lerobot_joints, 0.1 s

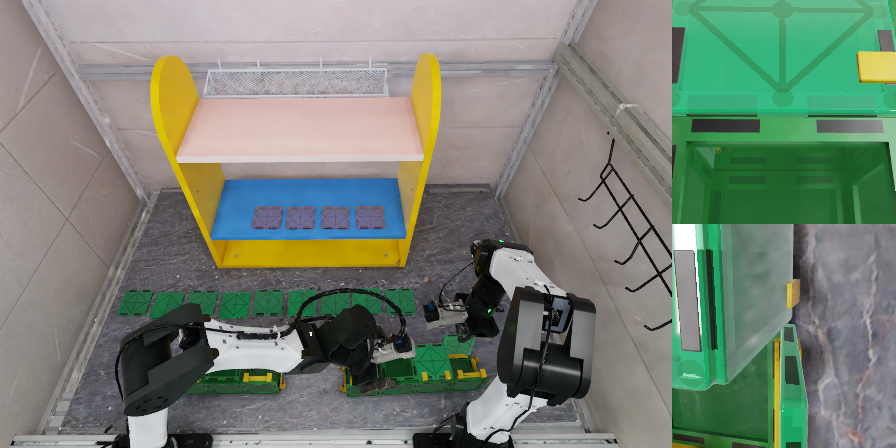R joints -12 96 62 -72 -6 -104, 217 -333 76, -24 17 -96, 97 4 -23, 6. L joints -66 112 63 4 16 15, 156 -164 79, 3 -74 -67, -100 -4 0, 81. Camera -123 -52 888, 64 0 -77, -1 -100 -1
{"right_j1.pos": -12.3, "right_j2.pos": 96.4, "right_j3.pos": 62.0, "right_j4.pos": -71.6, "right_j5.pos": -5.8, "right_j6.pos": -104.4, "right_grip.pos": 6, "left_j1.pos": -65.9, "left_j2.pos": 112.3, "left_j3.pos": 62.6, "left_j4.pos": 4.3, "left_j5.pos": 16.1, "left_j6.pos": 14.6, "left_grip.pos": 87}

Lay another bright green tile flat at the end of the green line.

{"right_j1.pos": -12.0, "right_j2.pos": 95.3, "right_j3.pos": 66.5, "right_j4.pos": -76.0, "right_j5.pos": -6.4, "right_j6.pos": -104.3, "right_grip.pos": 0, "left_j1.pos": -65.9, "left_j2.pos": 113.4, "left_j3.pos": 61.7, "left_j4.pos": 0.8, "left_j5.pos": 15.2, "left_j6.pos": 14.4, "left_grip.pos": 73}
